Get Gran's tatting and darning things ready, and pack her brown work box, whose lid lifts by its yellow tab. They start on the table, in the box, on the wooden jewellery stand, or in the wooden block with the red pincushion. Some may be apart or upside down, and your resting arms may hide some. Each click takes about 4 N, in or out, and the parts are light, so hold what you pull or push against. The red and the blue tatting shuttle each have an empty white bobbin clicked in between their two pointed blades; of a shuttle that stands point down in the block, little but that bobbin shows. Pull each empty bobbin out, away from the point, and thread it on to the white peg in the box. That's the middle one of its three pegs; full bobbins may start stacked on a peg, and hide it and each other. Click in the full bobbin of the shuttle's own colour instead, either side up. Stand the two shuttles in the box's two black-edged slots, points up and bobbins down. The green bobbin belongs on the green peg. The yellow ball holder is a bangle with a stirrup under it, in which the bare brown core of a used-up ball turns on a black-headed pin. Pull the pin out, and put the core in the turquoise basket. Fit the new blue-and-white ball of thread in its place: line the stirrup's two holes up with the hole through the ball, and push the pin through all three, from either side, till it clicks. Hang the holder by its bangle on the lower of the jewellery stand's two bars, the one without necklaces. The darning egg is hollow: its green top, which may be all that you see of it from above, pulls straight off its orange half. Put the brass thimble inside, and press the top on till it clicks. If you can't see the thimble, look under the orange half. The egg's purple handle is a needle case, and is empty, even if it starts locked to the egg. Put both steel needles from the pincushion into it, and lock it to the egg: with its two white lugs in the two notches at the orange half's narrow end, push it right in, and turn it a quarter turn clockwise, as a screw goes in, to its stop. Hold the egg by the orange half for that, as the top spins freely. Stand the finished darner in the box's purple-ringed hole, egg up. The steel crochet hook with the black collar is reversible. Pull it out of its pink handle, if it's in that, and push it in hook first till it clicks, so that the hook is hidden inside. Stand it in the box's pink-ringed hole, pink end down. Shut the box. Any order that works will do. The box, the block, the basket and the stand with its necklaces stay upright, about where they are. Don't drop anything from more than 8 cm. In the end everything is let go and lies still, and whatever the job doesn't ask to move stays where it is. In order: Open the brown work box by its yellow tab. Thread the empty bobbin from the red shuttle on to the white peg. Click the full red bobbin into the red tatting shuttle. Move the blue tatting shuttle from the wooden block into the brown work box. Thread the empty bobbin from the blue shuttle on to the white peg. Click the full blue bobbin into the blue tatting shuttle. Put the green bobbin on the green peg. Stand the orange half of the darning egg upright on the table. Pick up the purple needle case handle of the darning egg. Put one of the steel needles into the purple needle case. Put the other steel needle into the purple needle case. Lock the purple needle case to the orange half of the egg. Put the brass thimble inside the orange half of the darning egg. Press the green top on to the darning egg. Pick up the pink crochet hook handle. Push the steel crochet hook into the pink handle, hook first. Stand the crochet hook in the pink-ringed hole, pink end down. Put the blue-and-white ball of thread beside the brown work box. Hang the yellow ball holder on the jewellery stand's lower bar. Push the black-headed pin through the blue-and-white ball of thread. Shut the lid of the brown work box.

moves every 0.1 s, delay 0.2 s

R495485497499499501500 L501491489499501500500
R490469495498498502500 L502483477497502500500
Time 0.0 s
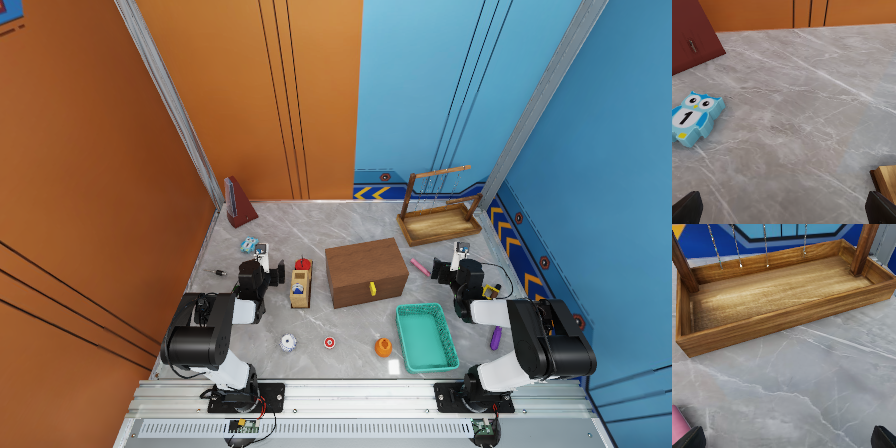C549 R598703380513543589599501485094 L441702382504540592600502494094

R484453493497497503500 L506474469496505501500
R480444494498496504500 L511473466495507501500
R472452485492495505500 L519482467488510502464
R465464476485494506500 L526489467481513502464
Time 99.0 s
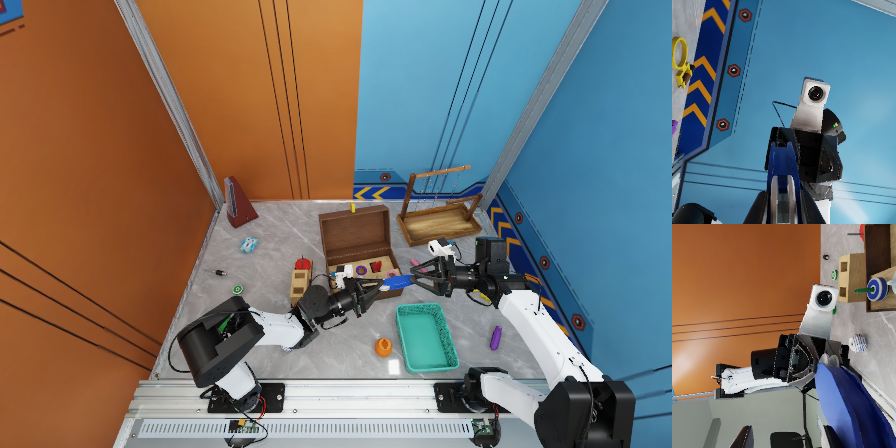C549 R548657339402515514514599493040 L532668341591489540479405522019

R515525493485503496500 L495460493512501485490
R505528489487501494500 L494461494512501486490
R503527492489502491500 L494460495512500485490
R503527495490502491500 L493460497512499485490
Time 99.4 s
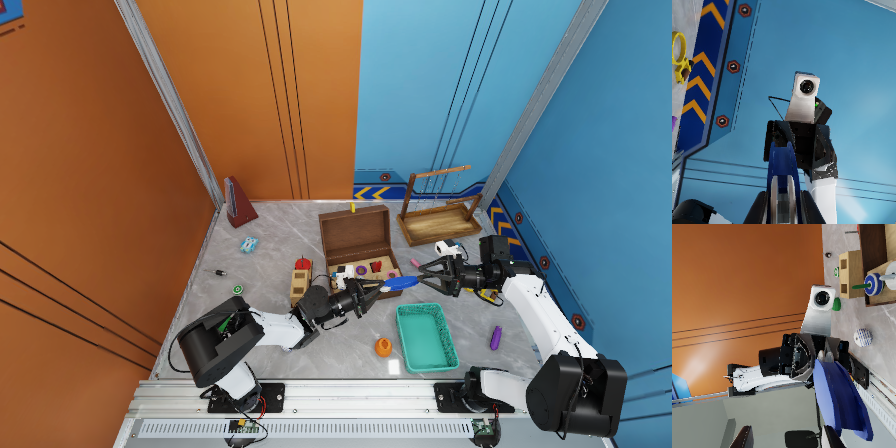C549 R553656339402512514510599486040 L532667339592489538479405522019

R503527497490503491500 L492460498511498485490
R503527498490503491500 L492460498511498485490
R503527498490503491500 L492460498511498485490
R503527498489503491500 L492460498511498485490
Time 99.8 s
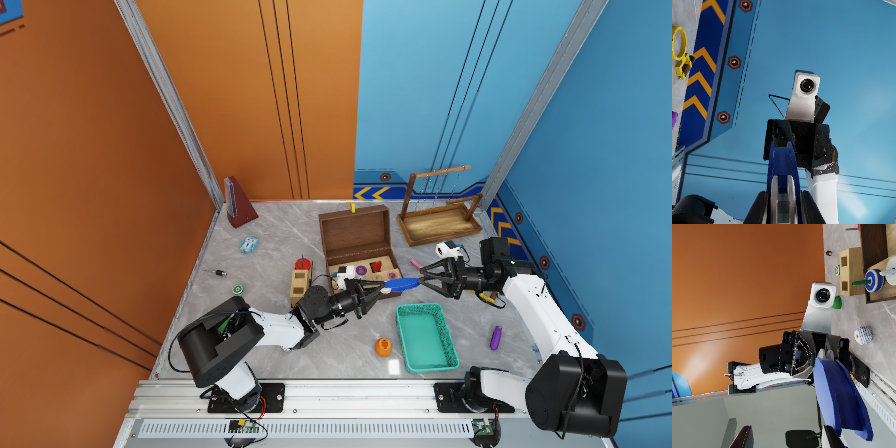C549 R554656338402512514510599486040 L533667339592489537480405522019

R495529499489502491500 L492460498511498485490
R488532500489501492500 L492460498511498485490
R482535502489501492500 L492460498511498485490
R479537505487501492500 L492460498512498485490
R486535507485503492500 L492458498512498484490
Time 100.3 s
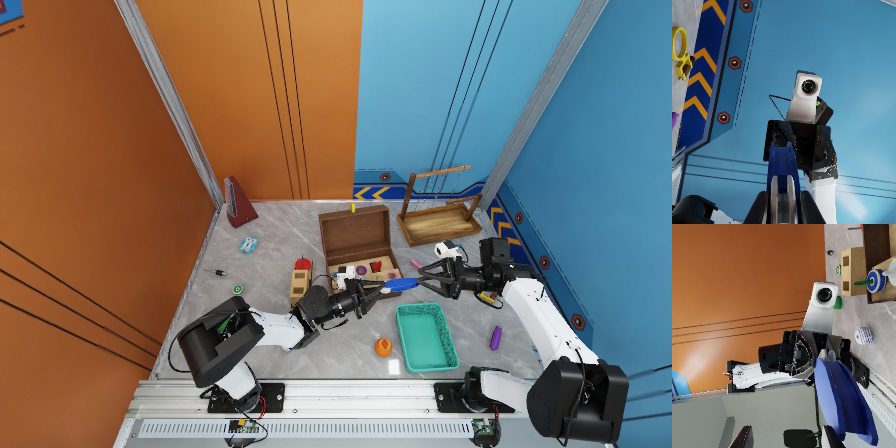C549 R552657338401511512510599489040 L533668339592489537480405523019

R492532507484505493500 L493456496513499484490
R496531503483505494500 L493456495513499484490
R498531500482504494500 L494456493513500484490
R498532499482504494460 L495455492514501484490
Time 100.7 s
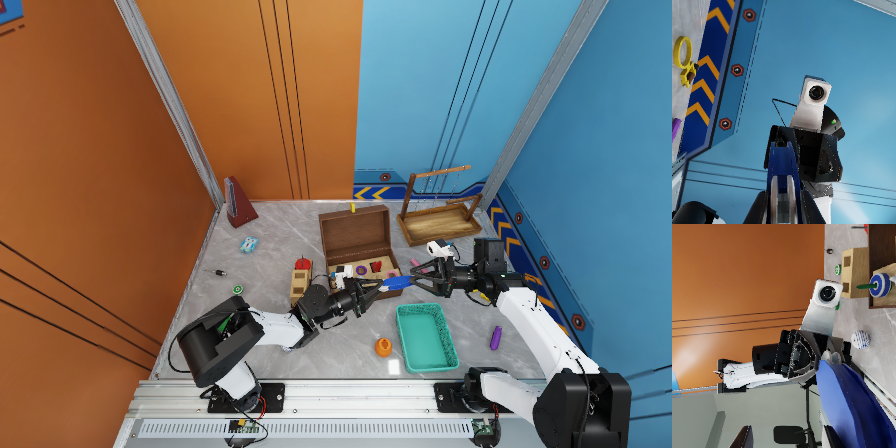C549 R548658339401512511512599493040 L532669341591491540480405523019

R498531498482504494460 L495456492514501484490
R499528498484503495483 L496461492512502486490
R499527498485503495500 L497466492511502488490
R499526498485503495500 L497466491511502488490
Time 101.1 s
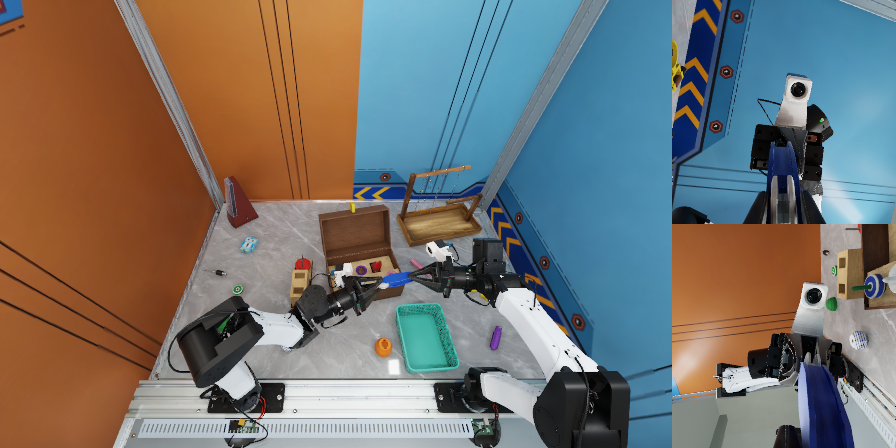C549 R548659339402514512513599490000 L531666341590486541476405520019

R499526497485503495500 L497466492511502488490
R499526497485503495500 L497466491511502488490
R499526497485503495500 L497466491511502488490
R499526497485503495500 L497466491511502488490
R499526497485503495500 L497467491511502488490
R499526498485503495500 L497466491511502488490
R499527498485503495500 L497466491511502488490
R499527498485503495500 L497467491511502488490
R499526497485503495500 L497467491511502488490
R499526497485503495500 L497466492511502488490
R499526497485503495500 L497466491511502488490
R499526498485503495500 L497466491511502488490
R499526497485503495500 L497466492511502488490
R499526497485503495540 L497467491511502488490
R499526497485503495540 L497466491511502488490
R499527497484503495528 L496463491511502486490
R499530497483503495500 L495456492513502484490
R499530497483503495500 L495456492513502484490
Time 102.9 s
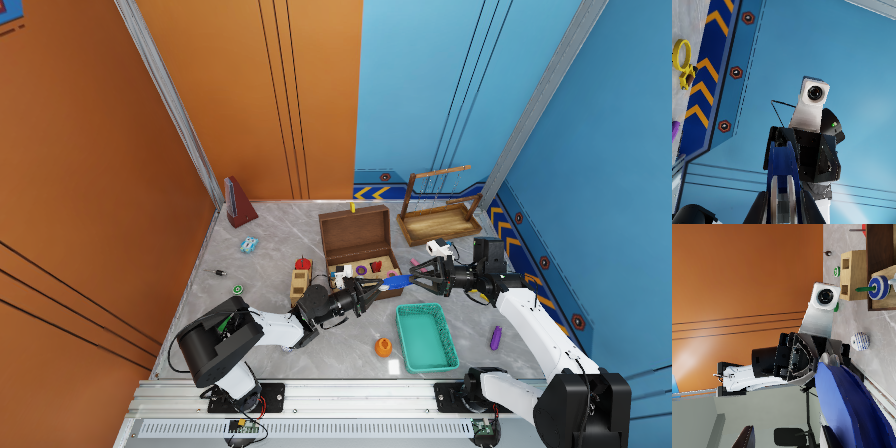C549 R548658339402513512512599492038 L532668341591490541480405523019

R499530497483503495500 L495456492513502484490
R499530497483503495500 L495456492513502484490
R499530497483503495500 L495456492513501484490
R499530497483503495500 L494456493513501484490
R512528496483504495500 L494456493513501484490
R525526495482504495500 L494456493513501484490
R523526494482504495500 L494456493513501484490
R515526492484503495500 L494457493513501484490
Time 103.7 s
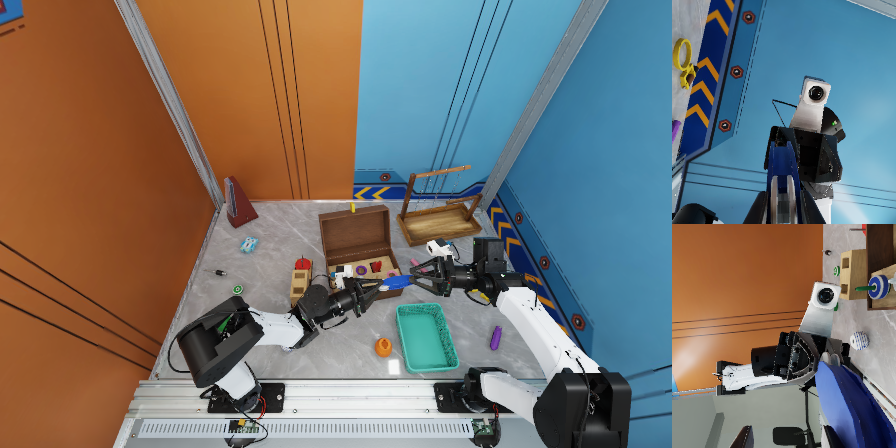C549 R549658339402513511512599492040 L532668341591490540480405523019

R505530488487502493500 L494458493513501484490
R503528491489502490500 L493457495513500484490
R503528495490502490500 L493457496513500484490
R503528496490502490500 L493457496513499484490
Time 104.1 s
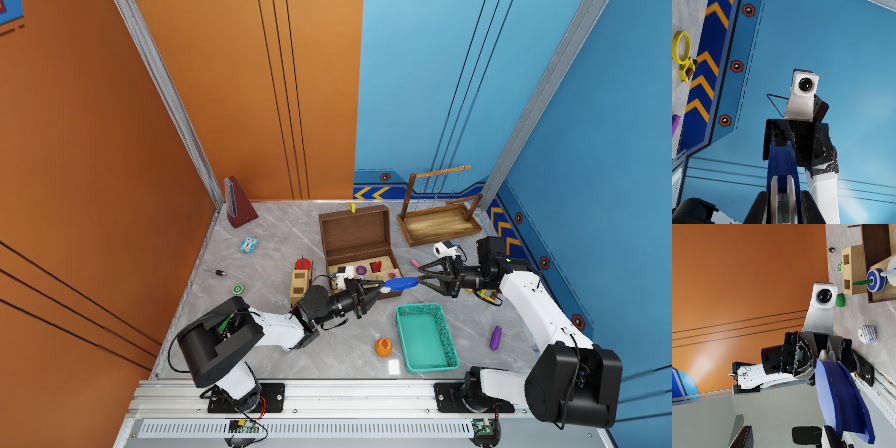C549 R553657339401509512507598484040 L532668339592490538480405523019

R502528497491502490500 L493457497513499484490
R502528498491502490500 L492457497513498484490
R502528499490502490500 L492457498513498484490
R502528499490502490500 L492457498513498484490
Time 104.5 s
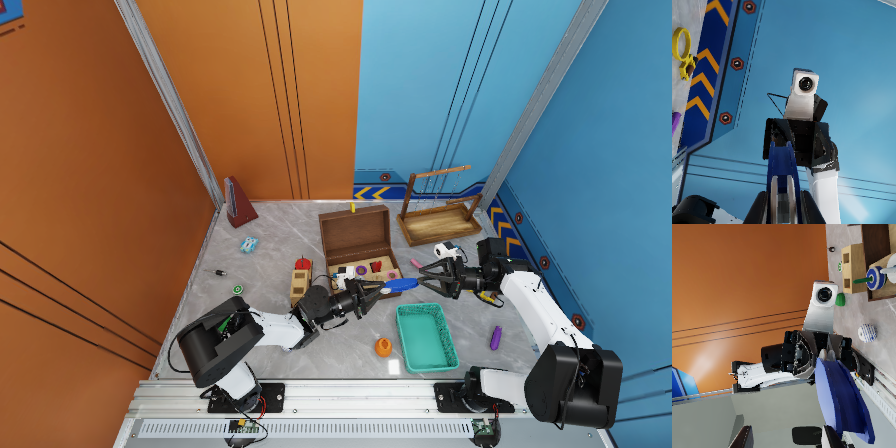C549 R554657339401509512507598484040 L533668339592490537480405523019

R502521499493502492500 L494466498510499487490
R501515499495501494500 L496474498507499491490
R501508500497500497500 L497483499505499494490
R500502500499500499500 L499491499502500497490
R501502501 L493496501501499499490
R501505501 L488502502500499501490
R501507501498501496500 L481505500
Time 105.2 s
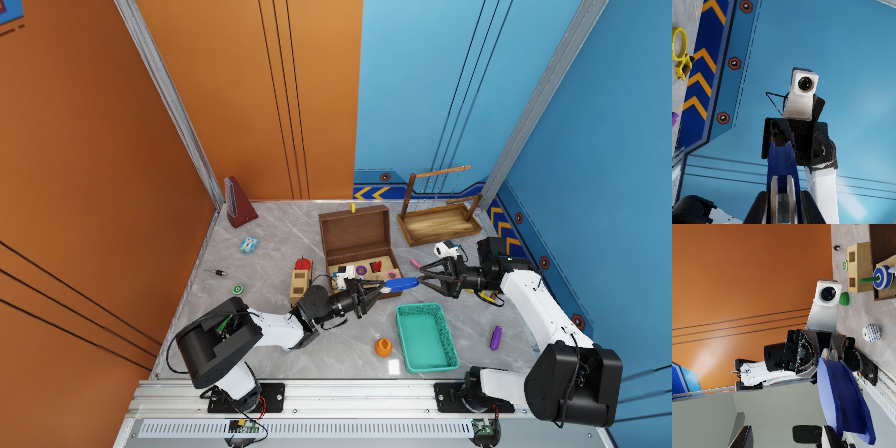C549 R553656339401507512505599485040 L532667339592489537479405523019

R501511502498501495500 L474510500
R501514502497501494500 L471508500500500502490
R501512502497501495500 L472509501500502505490
R499502499 L483539504493507518490
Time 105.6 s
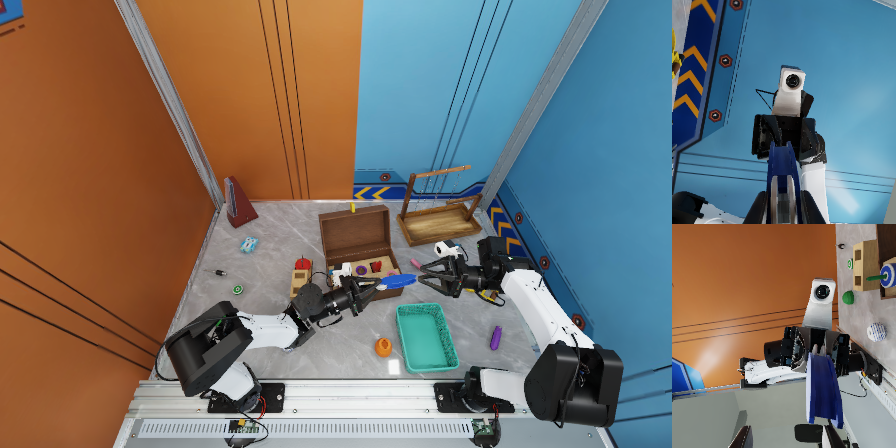C549 R553656339401508512506599484041 L528658339591480537472406517019

R497496497 L495562510486510528490
R493483496501500498500 L501568515483512532490
R489469495502501495500 L503567515482513533490
R486461496503503495500 L503570515481513533490
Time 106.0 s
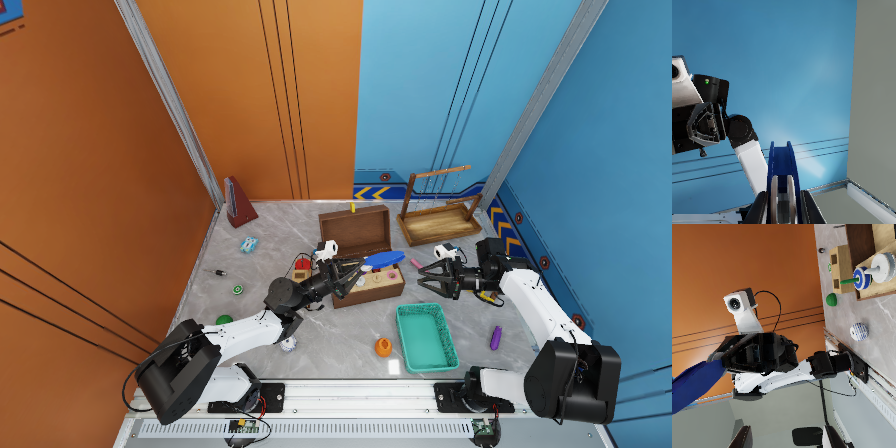C549 R554660339402514512511597480041 L517637339588462530461408499019

R486459499503507496500 L504573515479513532490
R487469501502510500500 L508582514476510529490
R487479504501512504500 L511588513473507526490
R489490505501511507500 L512591512472505524490
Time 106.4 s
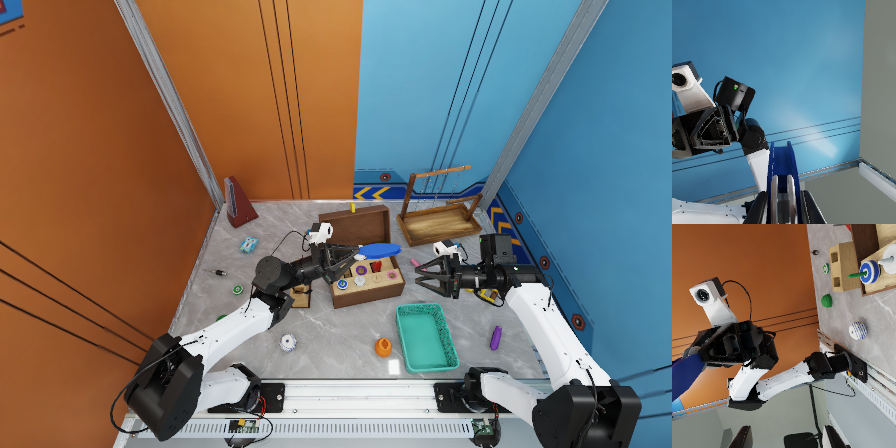C549 R550653336403521514518596481041 L514629341592468520468405492019

R491491507502510509500 L511588514472502522490
R491488509504509511500 L510584515473501520490
R490486507506507511500 L509582516474500520490
R486483507508504509500 L509582516474500519490
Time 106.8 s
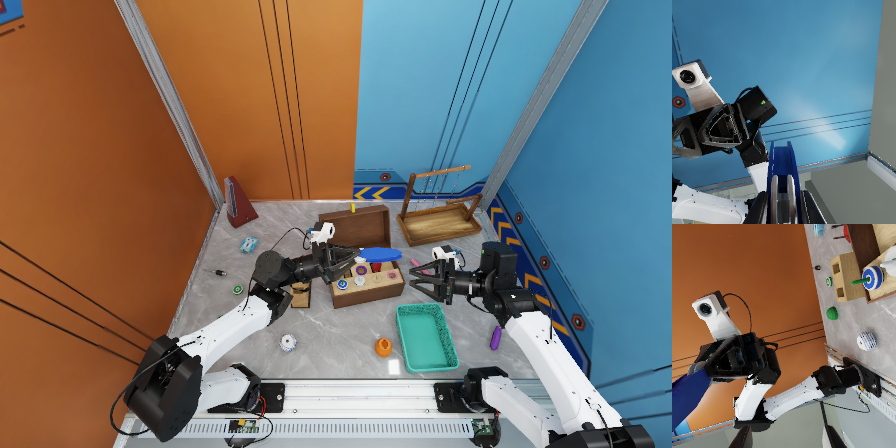C549 R546654335405520526513596475041 L514631340595473515474404494019

R484480508509503507500 L509582516474500519490
R488479506509501506500 L509581516474500519490
R494483505508501504500 L509581516474500519490
R498486503506500503500 L509581517474500519490
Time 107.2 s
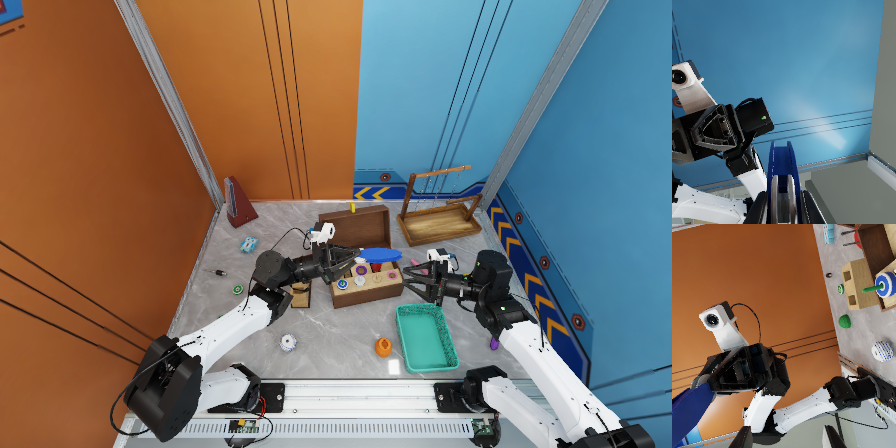C549 R542654337406514530507597475041 L514631340595474514474404495019

R498487500506499503500 L509581517474499519490
R498488498506498503500 L509581517474499519490
R498488498506498503500 L509581517474499519490
R498489497506498502500 L509581517474499519490
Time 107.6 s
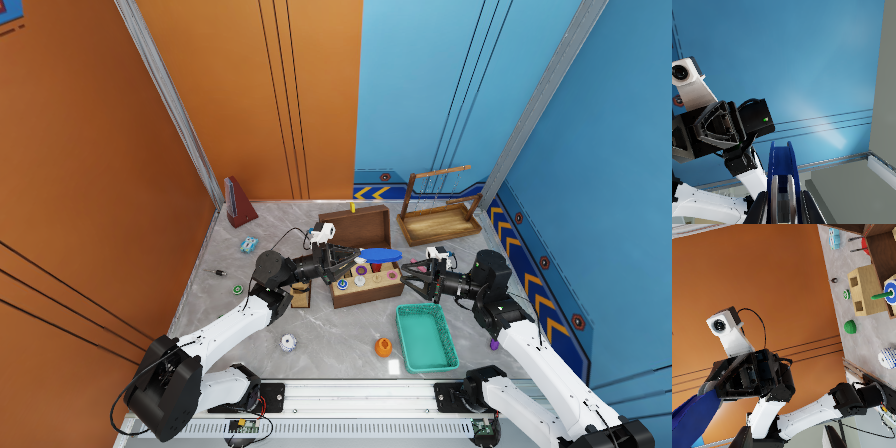C549 R541653338406513533505597475041 L514631340595474514474404495019

R498489497506498502500 L509581517474499519490
R498489497506498502500 L508580516474499519490
R498489497506498502500 L507573514475500517490
R498489497506497502500 L505555510480500514490
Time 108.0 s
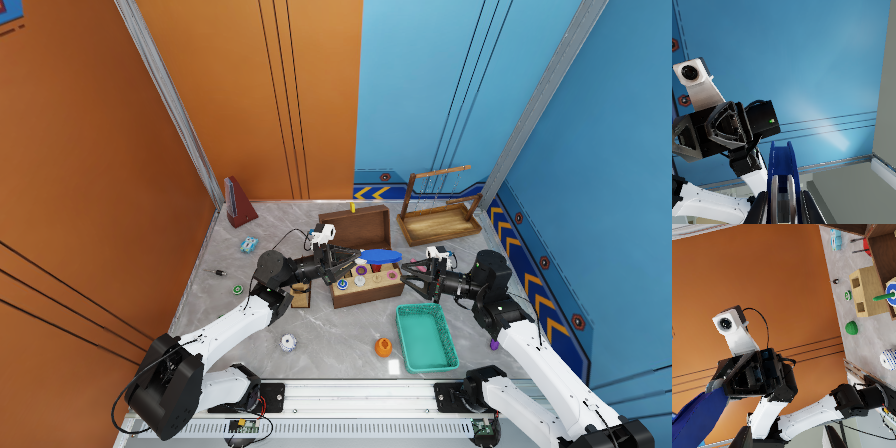C549 R541653339406513533504597476041 L515635341596477515477403497019

R498489496506497502500 L503540506484500511490
R497489496506497502500 L502537505485500510490
R497489496506497502500 L502537505485500510490
R498489496506497502500 L502536505485500509490
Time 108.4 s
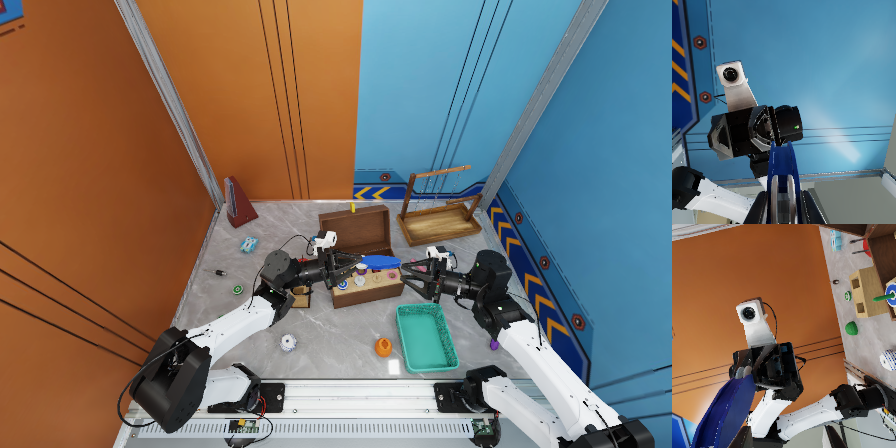C549 R541653339407513533504597476041 L516642343597483517482402504019

R497489496506497502500 L502536505485500509490
R497489496506497502500 L502536505485500509490
R498489496506497502500 L502536505485500509490
R497489496506497502500 L502536505485500509490
R497489496506497502500 L502534505485500509490
R498489496506497502500 L502529504487500508490
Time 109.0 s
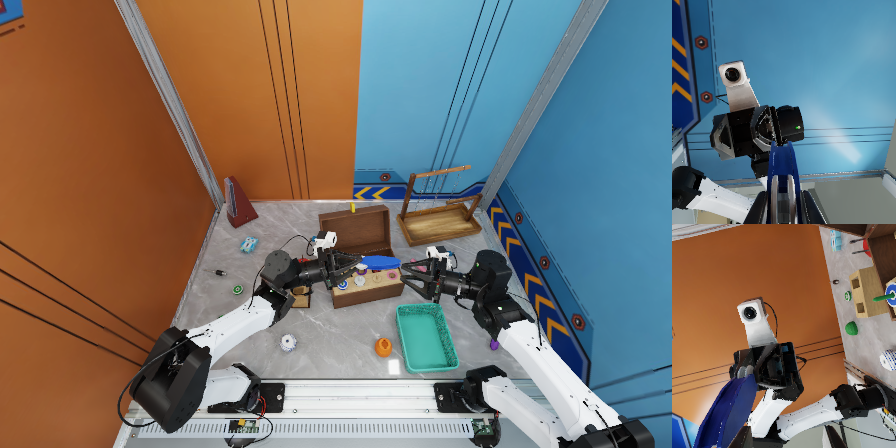C549 R541653339407513533504597476041 L516643343597484517483402505019

R497489496506497502500 L501522502490500507490
R497489496506497502500 L501517501492500505490
R498489496506497502500 L501516501492500505490
R498489496506497502500 L501514501493500504490
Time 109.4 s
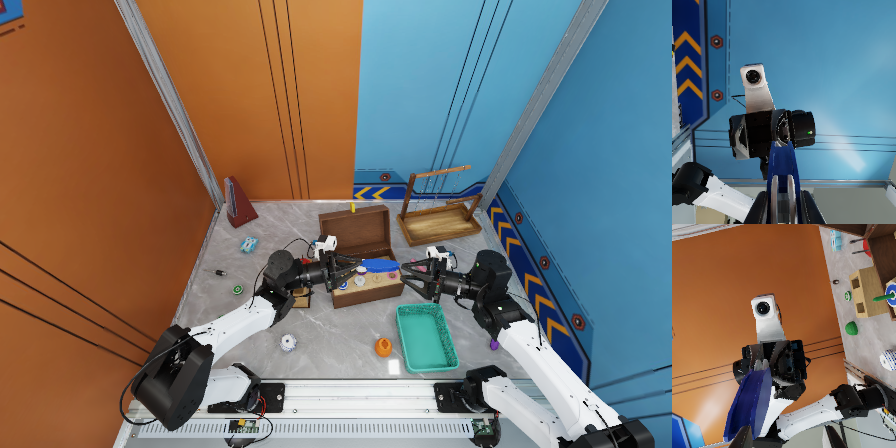C549 R541653339407513533504597476041 L516647343598489518487401510019

R497489496506497502500 L501514501493500504490
R497489496506497502500 L501514501493500504490
R497489496506497502500 L501514501493500504490
R498489496506497502500 L501514501493500504490
R498489496506497502500 L501514501493500504490
R498490496505497502500 L501514501493500504490
R498491496505497502500 L501513501494500504490
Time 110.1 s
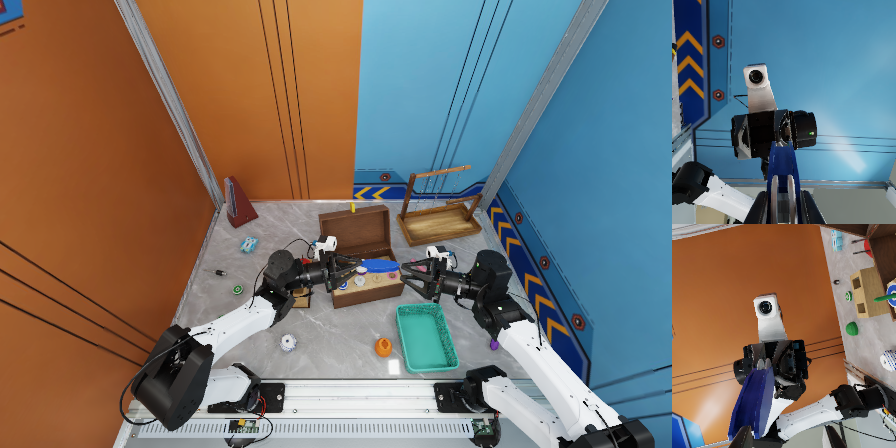C549 R541653339407512533504597476041 L516648343598489518487401511019

R498491496504497502500 L500510500495500503490
R498491496504497502500 L500506500497500502490
R498492496504497502500 L500504500
R498492496504497502500 L500502500
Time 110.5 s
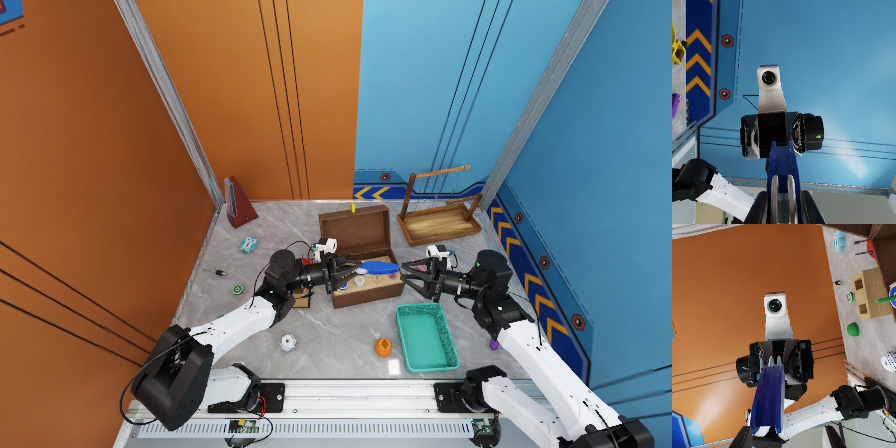C549 R541652339406512533504597477041 L516650344598493519490402515019

R498492496504497501500
R498493496504497501500
R498493496504497501500
R498493496504497501500
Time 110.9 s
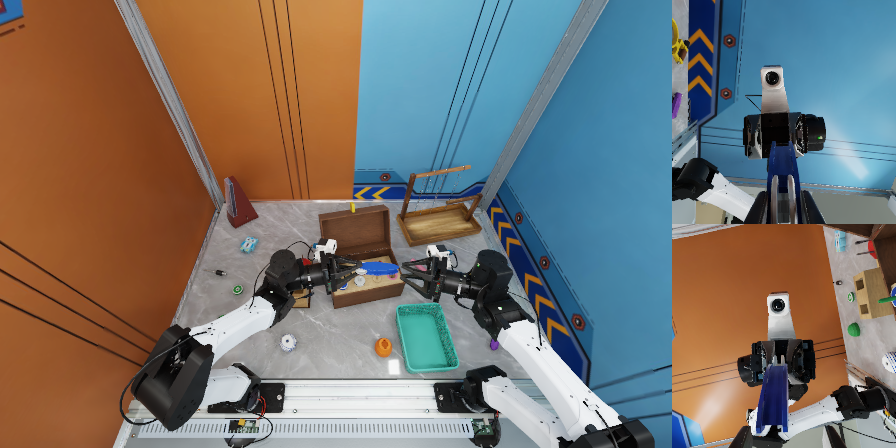C549 R541652339406511534504597478041 L516651344598493519490402516019

R498493496504497501500
R498493496504497501500
R498493496504497501500
R498494496503498501500
R499495497
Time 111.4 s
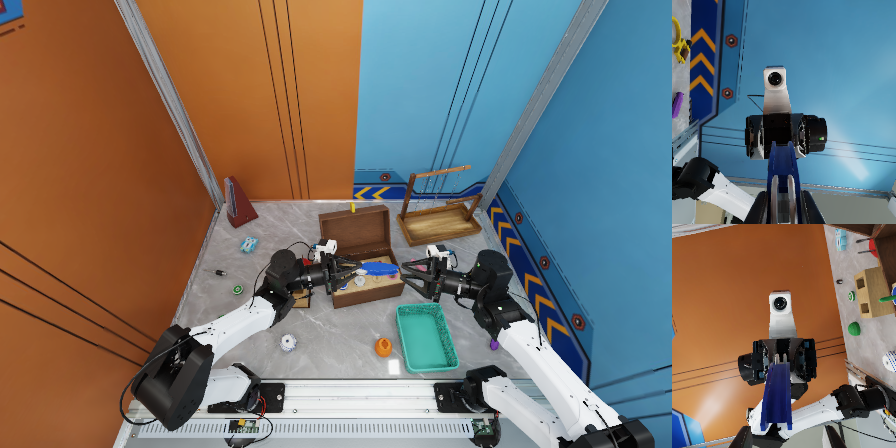C549 R541652339406511533504597478041 L516651344598494519491402517019

R499496498
R499496498
R499496498
R493496499
R487496499
R482497503
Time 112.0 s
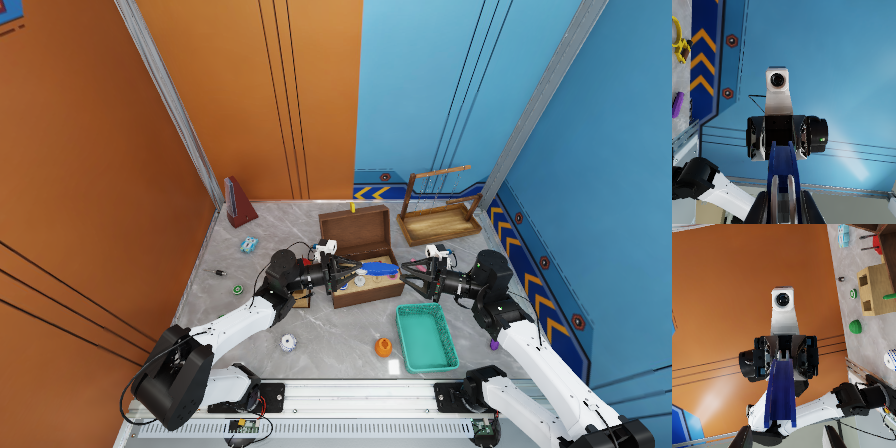C549 R540651338406510532504598479041 L516651344598494519491402517019

R481499509
R482499513501504500500
R482497515501504501500
R489493512502504501500
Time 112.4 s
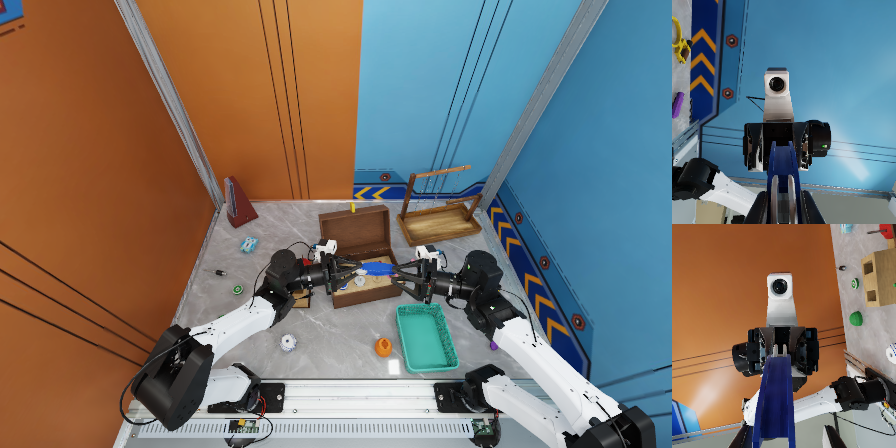C549 R534652337404511527505598479041 L516651344598494519491402517019

R495490510502504502500
R500489508502504502500 L500498500
R500489507502504502500 L500498500
R500490505502503501500 L500498500
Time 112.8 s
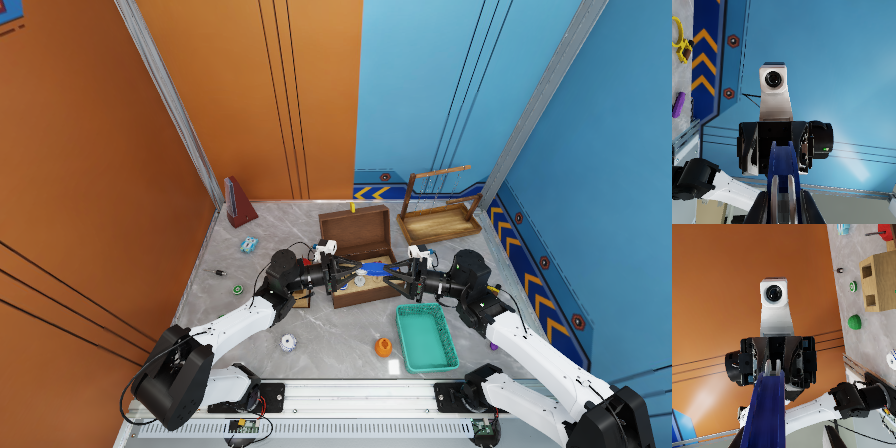C549 R530654338405512528506598479041 L516652344598495519491402517019

R500490505502502501500 L500498500
R500490504502502501500 L500498500
R500490504502502501500 L500498500
R500490504502502501500 L500498500
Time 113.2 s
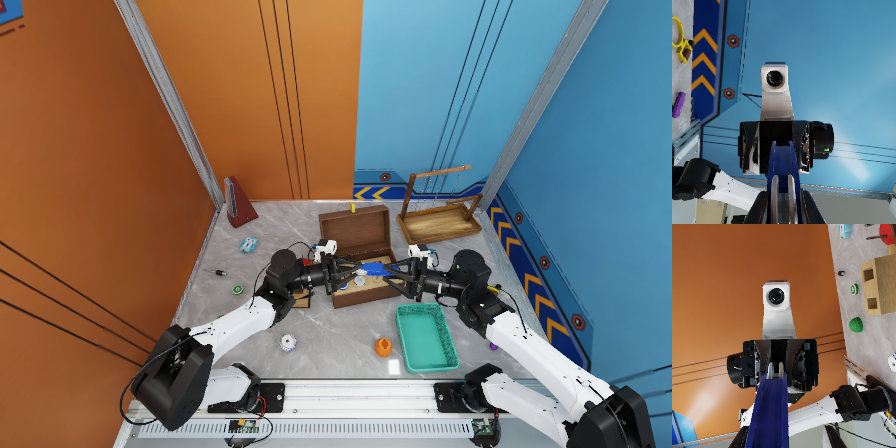C549 R530654339405511529505598479041 L516652344598495519491402517019

R500490504502502501500
R500490504
R500492503
R500495502
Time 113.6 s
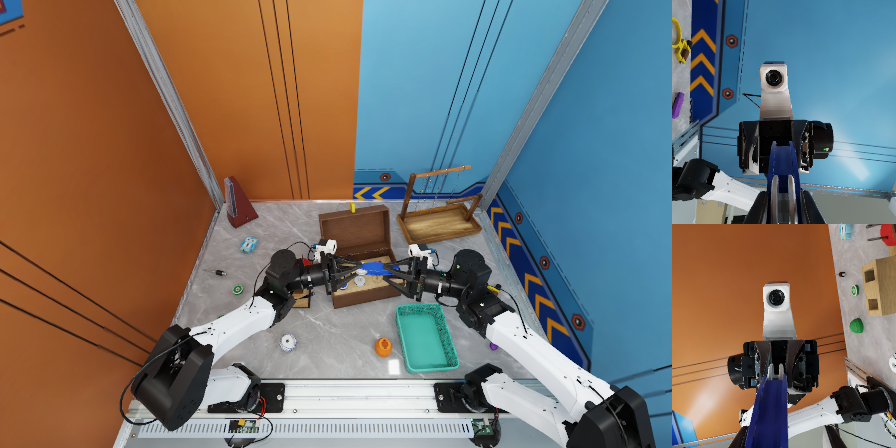C549 R530653339405511530505598480041 L516651344598494519491402516019

R501499501
R500499501
hold
hold
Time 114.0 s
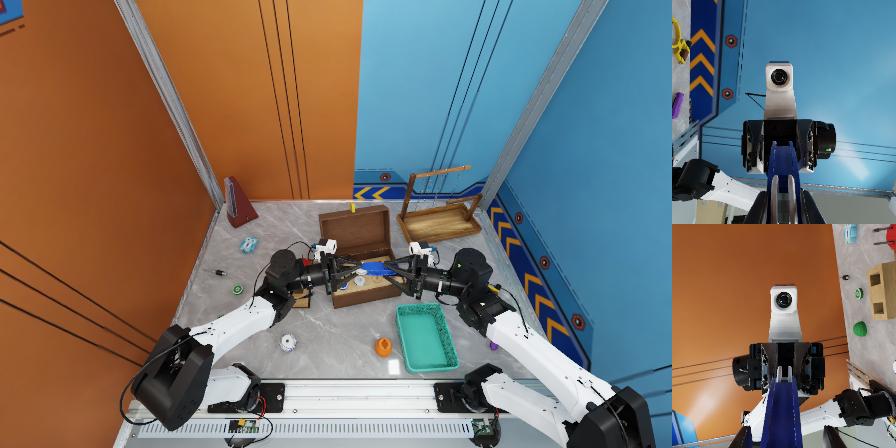C549 R530651340405510531504598481041 L516651344598494519491402516019

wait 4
R500500500500500500460
R500500500500500500460
R500500500500500500481
R500501500500500500482
R500501500500500500482
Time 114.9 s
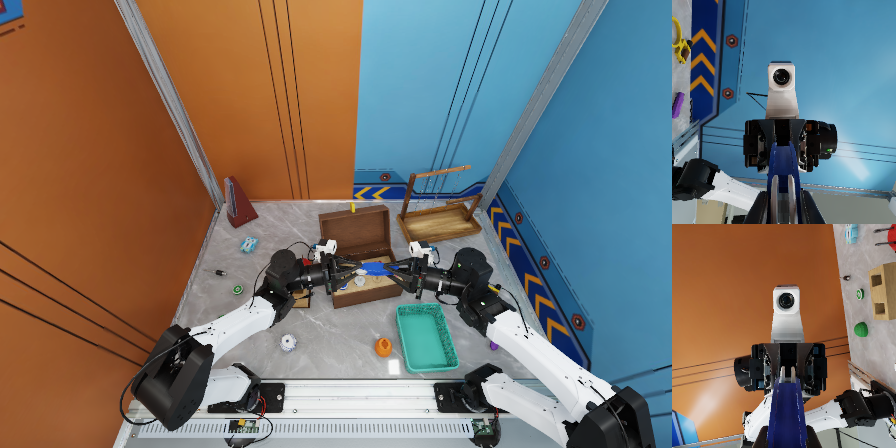C549 R530651340405510531504598481019 L516651344598494519491402517019

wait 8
L500499500500500500516
L500499500500500500516
L500499500500500500514
hold
L493501499
L486502497
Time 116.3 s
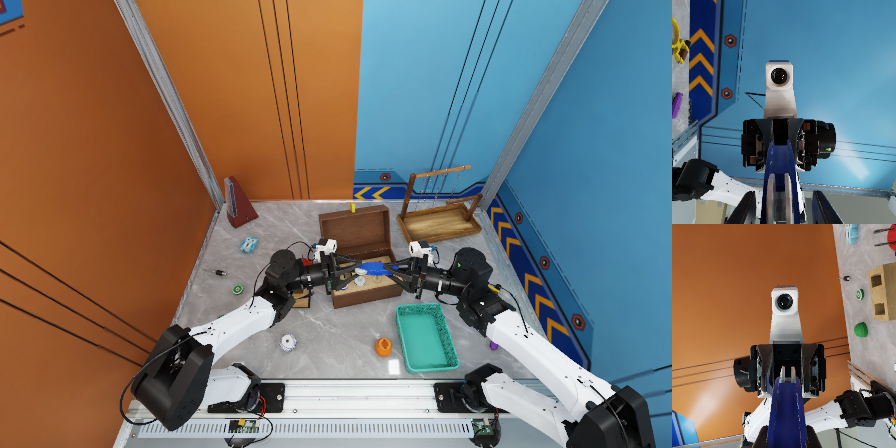C549 R530651340405510531504598481019 L516651344598493519490402516033

R501499506500500495490 L479504494502500503500
R500499514500500490490 L476508488505501505500
R499498522499499483490 L484513483512503511500
R499500525499498479490 L493519480517504516500
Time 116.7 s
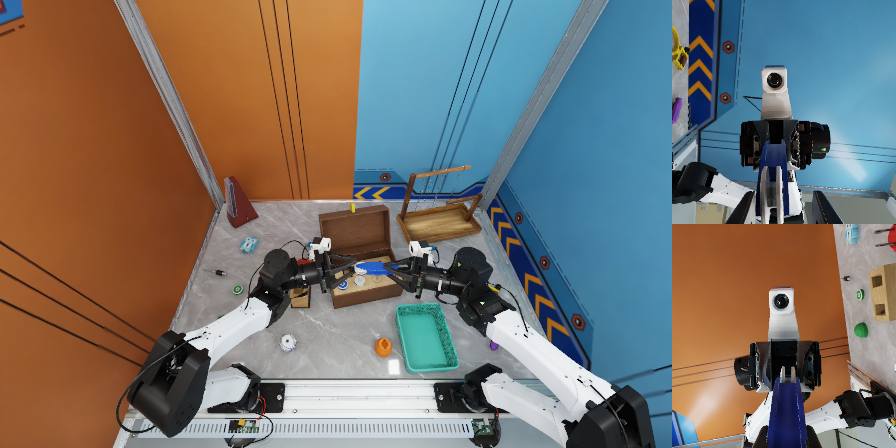C549 R530651341405511531505598481019 L512650344597493521490402514033

R506510524497495476490 L499526479523505523500
R512521520495492474490 L501528480528506527500
R524537503492490477490 L504527482534509530519
R531547482491489482490 L506528483538512532519
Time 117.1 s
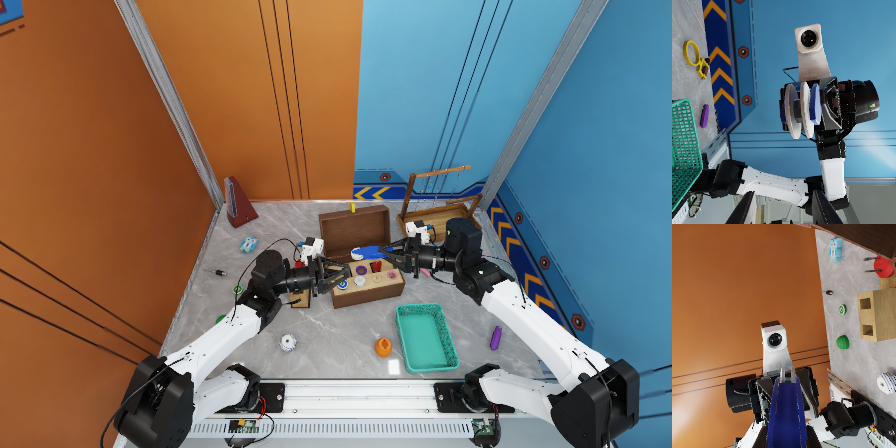C549 R529647351408526530522596484019 L508651340598501520502400495033

R536551463491489489490 L510533487539517534510
R535548455493489494490 L513537490540521536500
R532542452494490497490 L518540494539526536500
R528533454497491500490 L520541495539529535500
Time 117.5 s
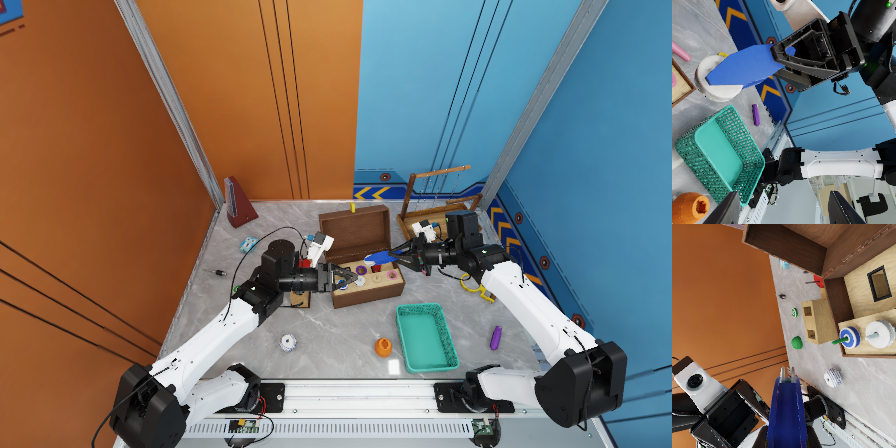C549 R538659352414544524540589480019 L512653337597521513525414456051

R518520463498492501490 L521538496536533532500
R511513470498493502490 L520535497534535530500
R503504478498494503490 L517530498529534526500
R501502482497495503490 L514528496525533523500
